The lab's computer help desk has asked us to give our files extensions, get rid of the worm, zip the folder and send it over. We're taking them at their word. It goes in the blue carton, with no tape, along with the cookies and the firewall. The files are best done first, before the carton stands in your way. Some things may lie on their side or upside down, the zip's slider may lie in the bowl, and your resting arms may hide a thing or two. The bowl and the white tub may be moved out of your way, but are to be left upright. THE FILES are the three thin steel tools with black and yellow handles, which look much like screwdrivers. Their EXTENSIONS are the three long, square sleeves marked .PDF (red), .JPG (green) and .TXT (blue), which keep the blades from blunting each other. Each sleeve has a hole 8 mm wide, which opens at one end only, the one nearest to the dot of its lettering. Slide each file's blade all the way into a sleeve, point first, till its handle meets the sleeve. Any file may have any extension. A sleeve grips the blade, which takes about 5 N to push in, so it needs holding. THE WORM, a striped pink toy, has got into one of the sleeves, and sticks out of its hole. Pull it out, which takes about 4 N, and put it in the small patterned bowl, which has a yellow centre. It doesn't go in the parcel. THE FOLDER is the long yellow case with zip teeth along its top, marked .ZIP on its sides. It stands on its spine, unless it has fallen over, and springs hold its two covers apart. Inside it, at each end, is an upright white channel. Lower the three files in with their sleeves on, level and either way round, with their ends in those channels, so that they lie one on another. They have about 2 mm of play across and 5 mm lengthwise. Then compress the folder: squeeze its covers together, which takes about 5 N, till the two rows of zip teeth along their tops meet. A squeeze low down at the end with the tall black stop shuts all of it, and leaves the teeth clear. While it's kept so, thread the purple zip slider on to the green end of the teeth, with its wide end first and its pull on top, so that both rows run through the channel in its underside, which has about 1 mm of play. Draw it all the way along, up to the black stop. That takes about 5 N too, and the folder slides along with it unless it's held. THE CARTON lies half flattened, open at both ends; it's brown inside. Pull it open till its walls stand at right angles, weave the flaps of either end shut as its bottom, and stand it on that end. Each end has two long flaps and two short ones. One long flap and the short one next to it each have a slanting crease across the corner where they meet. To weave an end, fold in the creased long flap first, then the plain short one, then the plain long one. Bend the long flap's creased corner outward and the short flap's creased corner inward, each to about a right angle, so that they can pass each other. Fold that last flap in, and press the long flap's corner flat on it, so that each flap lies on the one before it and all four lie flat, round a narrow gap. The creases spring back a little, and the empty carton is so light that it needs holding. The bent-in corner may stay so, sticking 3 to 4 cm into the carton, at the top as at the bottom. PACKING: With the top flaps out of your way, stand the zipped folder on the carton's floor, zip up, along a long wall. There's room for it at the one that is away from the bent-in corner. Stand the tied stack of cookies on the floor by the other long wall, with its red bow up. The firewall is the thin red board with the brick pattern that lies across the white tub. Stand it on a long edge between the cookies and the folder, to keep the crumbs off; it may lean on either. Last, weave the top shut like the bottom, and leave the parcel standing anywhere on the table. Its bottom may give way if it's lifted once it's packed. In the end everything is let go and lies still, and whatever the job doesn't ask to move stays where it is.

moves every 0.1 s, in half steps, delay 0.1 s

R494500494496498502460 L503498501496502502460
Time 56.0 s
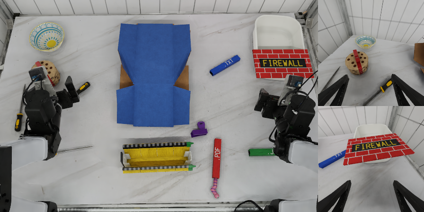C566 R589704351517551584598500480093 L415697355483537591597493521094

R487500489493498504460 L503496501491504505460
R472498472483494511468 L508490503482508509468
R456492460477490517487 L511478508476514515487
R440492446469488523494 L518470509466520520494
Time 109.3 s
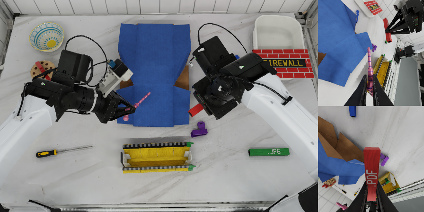C566 R526677332486598514560520423019 L477677326577564507548451428014

L436498568533502514500
L449502554525502514500
L451502553525502516500
L448502557527504517500
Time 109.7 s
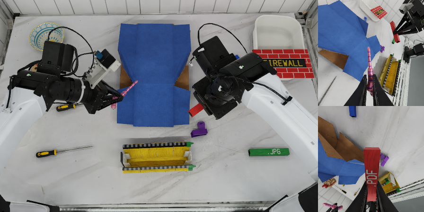C566 R526677332486598514560520423019 L469676335574566517551463422014

L435502570531502520500
L448504557523502517500
L450504556523502517500
L448504557524504519500
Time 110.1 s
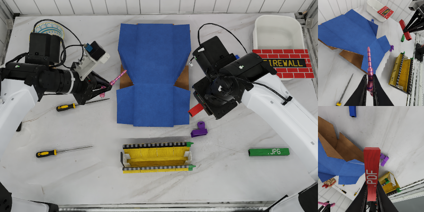C566 R526677332486598514560520423019 L460675343569568525553477418014

L434504569527502522500
L448504555521502518500
L448504555522502520500
L446504560523502522500
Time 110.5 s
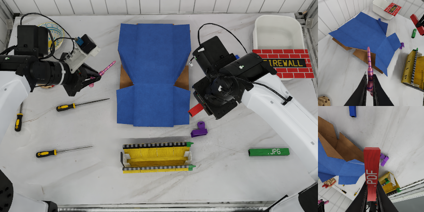C566 R526677332486598514560520423019 L452675351564570533554490416014

L434502571525502525500
L446504560520500521500
L443506559518502522500
L442504562519502524500
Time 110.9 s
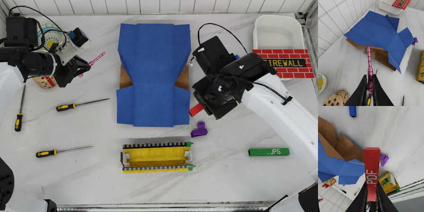C566 R526677332486598514560520423019 L443674359557572540554503416014

L431502575523502526500
L444506557518500522500
L444506557517500523500
L441506563518502526500
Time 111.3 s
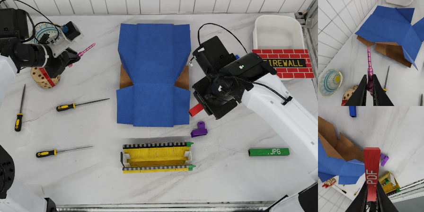C566 R526677332486598514560520423019 L435674367551573546553516417014

L429502576520500530500
L441506560515500524500
L440512559516500526500
L439514564515502528500
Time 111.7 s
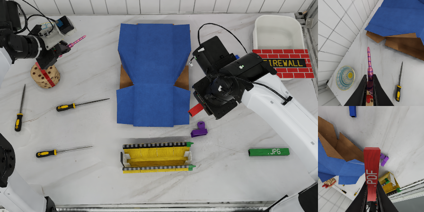C566 R526677332486598514560520423019 L427673376543574552550528418014

L428516574517500532500
L441514560513500525500
L440520557513500525500
L438520562514500527500
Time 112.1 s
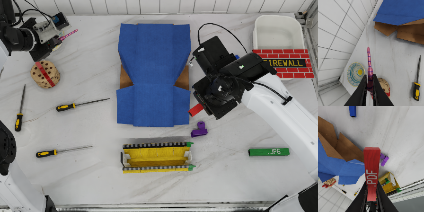C566 R526677332486598514560520423019 L419675384535575556545539420014

L427522575516500530500
L440522561511498526500
L439528560510498527500
L437530560510498528500
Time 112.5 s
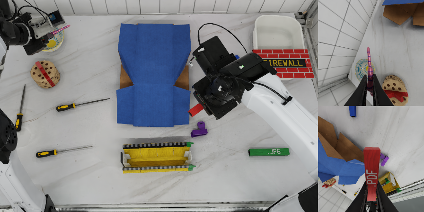C566 R526677332486598514560520423019 L410677392527576559540547422014

L427534572510500531500
L440530554509498525500
L439534552507498526500
L439538552505498527500
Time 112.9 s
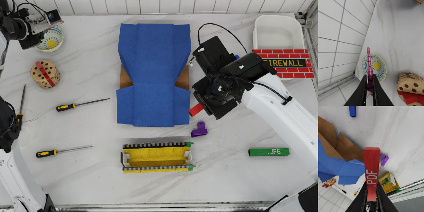C566 R526677332486598514560520423019 L403680399518576562533555423014

L446532556506498524500
L447550549505498522500
L452558537504498520500
L460546532505498518500
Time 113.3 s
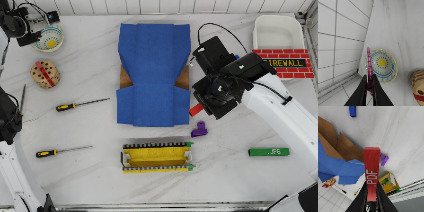C566 R526677332486598514560520423019 L397685405511576563527559424014

L469546528505498513500
L478544523505496509500
L483546518503496505500
L484552513
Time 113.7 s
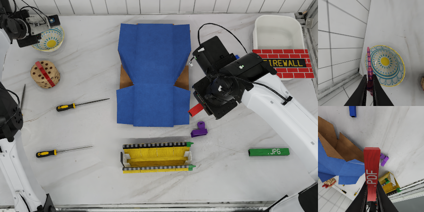C566 R526677332486598514560520423019 L394689408508576565524562425014

L485548510
L487546509
L486546507
L486548507
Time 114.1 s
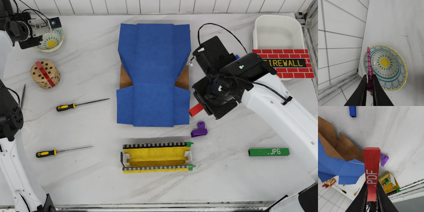C566 R526677332486598514560520423019 L394692409508575565523562425014

L488552507
L488552507
L488544507
L488538507
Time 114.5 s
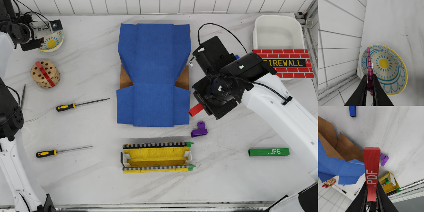C566 R526677332486598514560520423019 L394695409508575565523562425014

L488532507
L487530505
L487532505
L488532504
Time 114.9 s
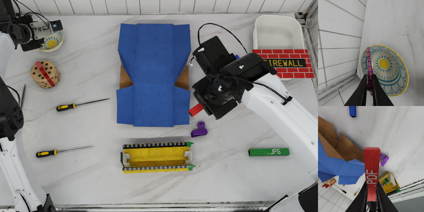C566 R526677332486598514560520423019 L394695409508575566523563426014

L488532504
L488532504
L488532504
L488532504
L489530501
L491520500
L494506501
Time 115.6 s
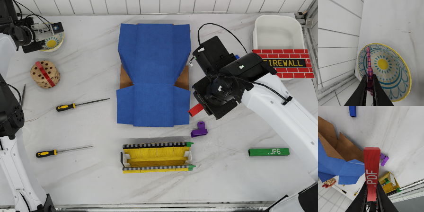C566 R526677332486598514560520423019 L393699409506576565524562425014

L497496504
L497496504
L499496503
L499496503
L499496503
L499496503
hold
L499496503
hold
L499496503
L499496503503500501520
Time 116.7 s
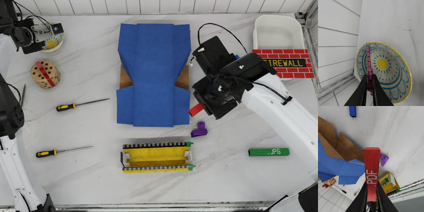C566 R526677332486598514560520423019 L393699409506576565524562425014

L499496503502500499520
L499498503502500499513
L500498500
hold
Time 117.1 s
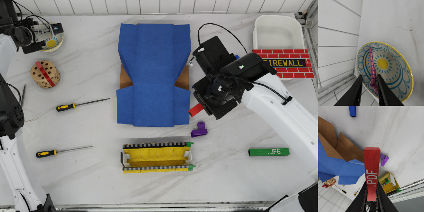C566 R526677332486598514560520423019 L393699409506576565524562425033

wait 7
L503496494500500500508
L502490487500500500508
L501482477
L501462472
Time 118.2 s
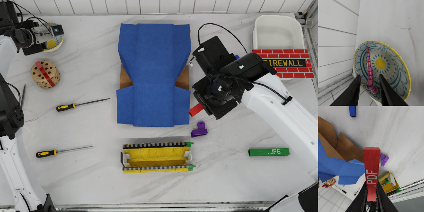C566 R526677332486598514560520423019 L392701409506576564524561425041

L499440469
L498422470508500503500
L497400468508502503500
L498390462507502501500
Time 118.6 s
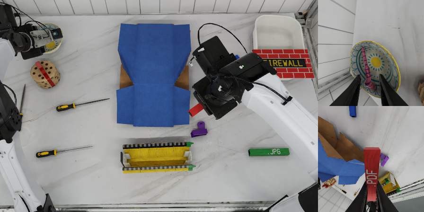C566 R526677332486598514560520423019 L392699404506577563525560424041

L509390448500506496500
L521394432493512490500
L540404413481518481500
L551408400473524474500
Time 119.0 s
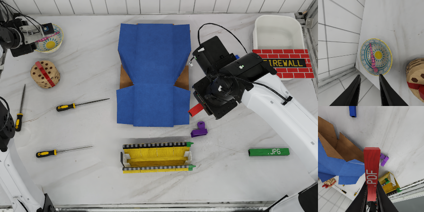C566 R526677332486598514560520423019 L391688397508578562526559423041

L560420391471526466500
L568432380468526460500
L572452371468526456500
L575460372469526455500
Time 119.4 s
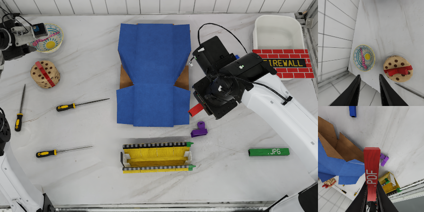C566 R526677332486598514560520423019 L397681385525584549526543413041

L576462374472522451500
L578466370473520449500
L575478381476516450500
L570488393481514451500
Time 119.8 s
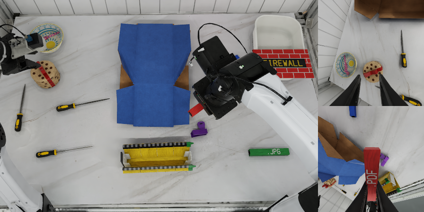C566 R526677332486598514560520423019 L404682369546582534526524406041

L563514406486510456500
L558538413489508458500
L553552425494504463500
L546556437499504464500
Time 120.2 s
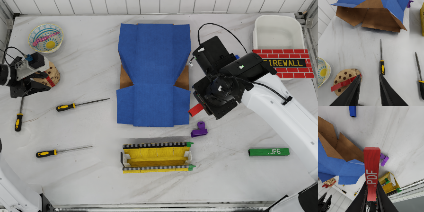C566 R526677332486598514560520423019 L412692354563574521527505404041

L535534459506502472500
L525514475509502479500
L519494492510502485500
L516484496508502489500
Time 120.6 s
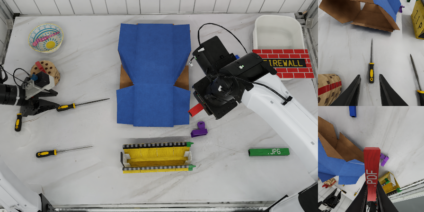C566 R526677332486598514560520423019 L416703347571568519527499404041

L514478497506502490500
L514480493502502490500
L515480490500502491500
L514482488500502491500
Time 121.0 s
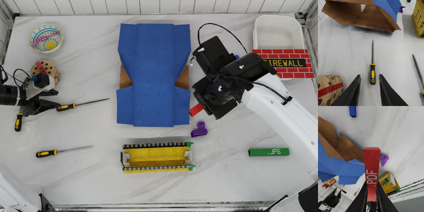C566 R526677332486598514560520423019 L416703347572566521527502404041

L512482489500502491500
L514482488500502491500
L514482488498502492500
L514482488498502492500
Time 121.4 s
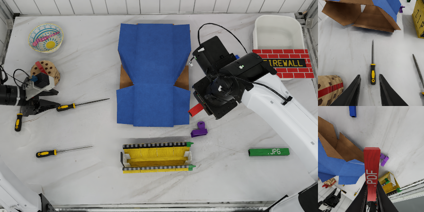C566 R526677332486598514560520423019 L416703348572566521526502404041

L514482488498502492500
L514482488498502492500
L514482488498500492500
L514482488498500492500
L512482489498500492500
L511482490499502494500
L511482492499502494500
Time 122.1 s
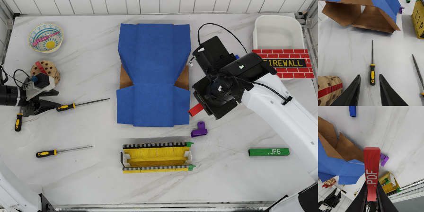C566 R526677332486598514560520423019 L416703347573565521526502404041

L511482490499500494500
L511482490497500495500
L511482490497500495500
L511482490497500495500
L511482490497500495500
L511482490497500495500
L509482491497500495500
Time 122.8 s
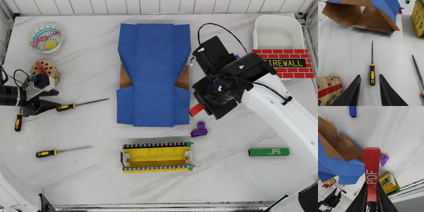C566 R526677332486598514560520423019 L416703347573565521526502404041

L508484494
L505488497
L504492498
L504494498
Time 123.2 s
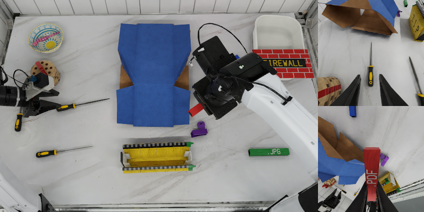C566 R526677332486598514560520423019 L417702346574564520526500404041

L502494499
L502494499
L502494499
L502494499
L502494499
L502494499
L503494501
hold
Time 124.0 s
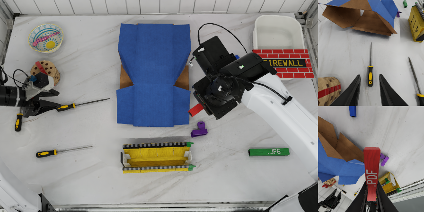C566 R526677332486598514560520423019 L417701346574564520526500404041

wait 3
L504518500
L507536501
L508552503
L506558506
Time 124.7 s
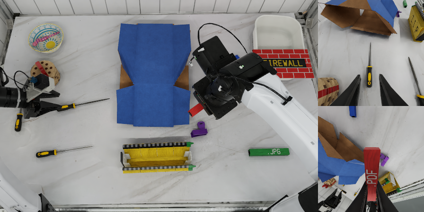C566 R526677332486598514560520423019 L418703345575563520527500404041

L505550509
L507552510
L507552510
L508548507
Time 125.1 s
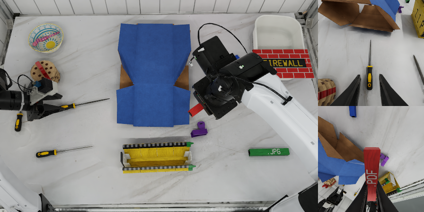C566 R526677332486598514560520423019 L418707346574564522526503403041

L507546505
L507542505
L506544503
L506540503
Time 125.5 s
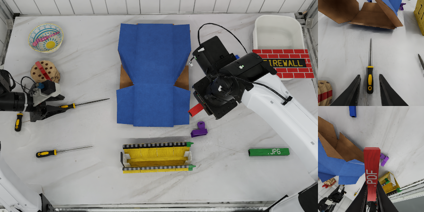C566 R526677332486598514560520423019 L419710346574564522526503404041

L506540503
L508540503
L507536501494500497500
L506532499494500497500
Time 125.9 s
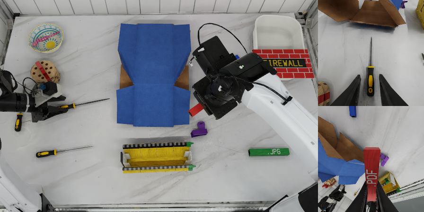C566 R526677332486598514560520423019 L419712347574564522526504404041

L504528500
L504526500
L504526500
L504526500
L504526500
L504526500
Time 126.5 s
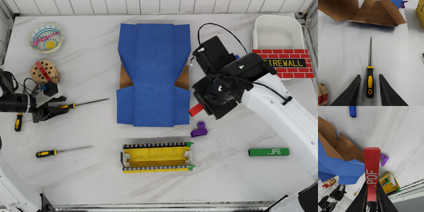C566 R526677332486598514560520423019 L420713347574563522526503404041

L504522500
L502514499
L500504500
hold
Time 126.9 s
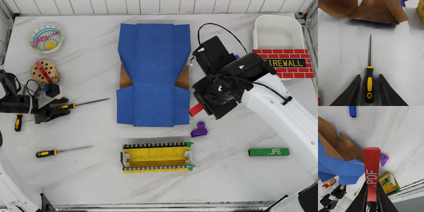C566 R526677332486598514560520423019 L420716347575563521526501403041

hold
L500502500500500500460
L500502500500500500460
L500502500500500500481
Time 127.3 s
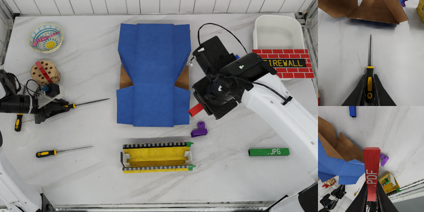C566 R526677332486598514560520423019 L420716347575563521526501403019

L501502497498500501485
L501502497498500501485
L501502497498500501485
L500502500
L499502498
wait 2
R500494518504504503490 L499486498
R501488536507508505490 L499472498
R502474576515518510490 L504432498500500500490
R502462607521526514490 L504392500504500500490
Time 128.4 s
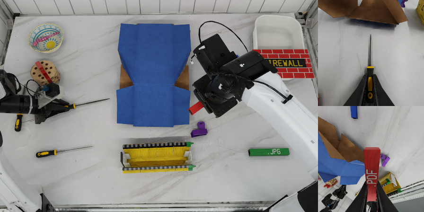C566 R526677333486598515559521422019 L420716346575563520526500403015

R501460617524528515490 L510352502512498501490
R500462611523526513490 L516330501517498498490
R498472582517520511490 L524328494515498494490
R499480562514516509490 L528336492513498491490
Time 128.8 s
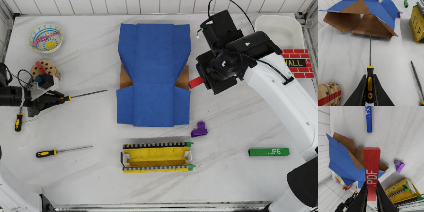C566 R527670351482594528546533418019 L422697347574562524526506404015

R501488536507510505490 L528340490512498489490
R501494522506506503490 L529340487512498489490
R499496516505504502490 L530336484512498489490
R500498513 L532334483515498490490
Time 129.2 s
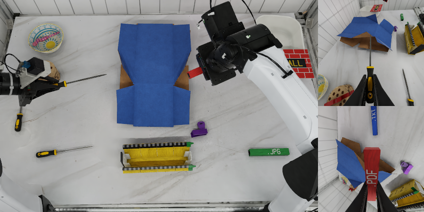C566 R527669356481593531542536417019 L425675347576558529527512404015

R502498512 L533334480515498490490
R500498513 L532336479512498489490
R499498512 L543344475506498486490
R499498512 L557354470501498481490
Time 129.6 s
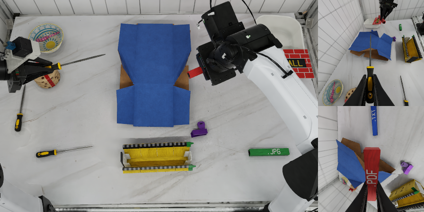C566 R527669356481593531542536417019 L428652347578553534528519406015

R499498512 L580374462487498475490
R499498512 L596388458478496471490
R499498512 L610422455451494472490
R501498511 L619448455428492475490
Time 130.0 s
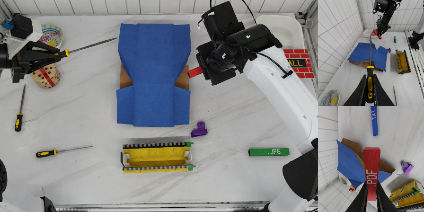C566 R527669356482593531542536417019 L439638345582548530528512405015

R502500508 L610488464412488488490
R501500506 L599520468402484498490
R502502504 L568550482420482504490
L542566494445482507490
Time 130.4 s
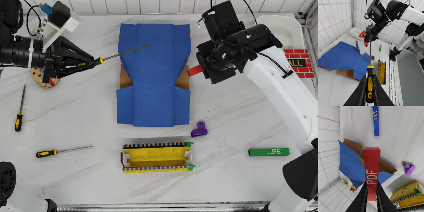C566 R527668357481592533541538417019 L462637336587548507526466410015

L525578500469482505490
L520574503490486503490
L525570505504488500490
L531568508512492498490
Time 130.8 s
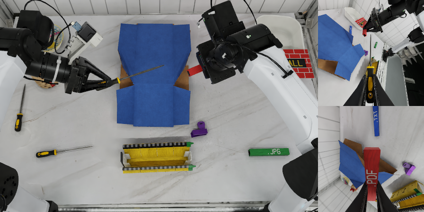C566 R527668357481592533541538417019 L468654332587550497532441426015

L531568515514492497490
L530566523516492496490
L535538531519492497490
L543512538521494498490
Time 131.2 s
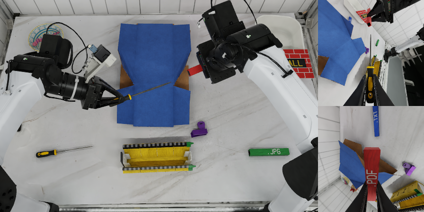C566 R527668358481592533541538417019 L472669329587549496533436430015

L539484543524494499490
L528482540522494499490
L512486532517494502490
L503490528515494503490
